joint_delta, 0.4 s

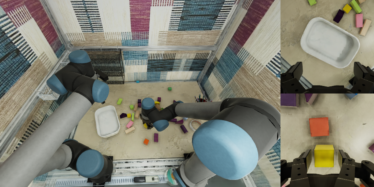R joints -151 -83 136 -142 -90 82, 270 3 30, -1 -1 -100, -80 -60 1, 44. L joints -205 -117 116 -88 -91 17, 322 298 307, -1 -1 -100, -68 -74 1, 85. Camera -114 59 877, 63 -2 -77, -3 -100 0

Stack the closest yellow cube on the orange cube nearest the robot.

R501491499506500501466
